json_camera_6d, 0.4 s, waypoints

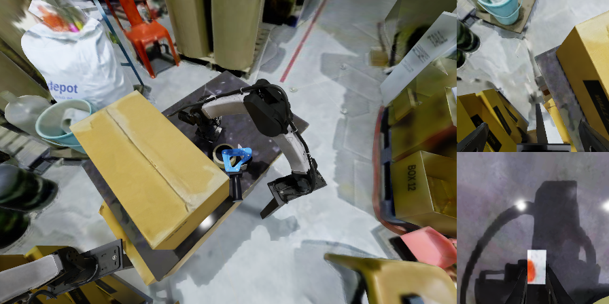R -79 -64 821, 8 28 96, 92 34 -18, 19. L -594 27 415, -17 5 98, 94 -30 18, 92. Camera 700, 0 -49 -87
{"right": {"position": [-0.079, -0.064, 0.821], "rotation": [0.376, -0.898, 0.227, 0.923, 0.341, -0.179], "gripper": 0.019}, "left": {"position": [-0.594, 0.027, 0.415], "rotation": [-0.301, -0.953, -0.004, 0.938, -0.297, 0.178], "gripper": 0.092}}

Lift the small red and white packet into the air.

{"right": {"position": [-0.076, -0.067, 0.815], "rotation": [0.376, -0.892, 0.250, 0.923, 0.335, -0.191], "gripper": 0.016}, "left": {"position": [-0.593, 0.014, 0.423], "rotation": [-0.327, -0.944, -0.040, 0.933, -0.330, 0.143], "gripper": 0.087}}
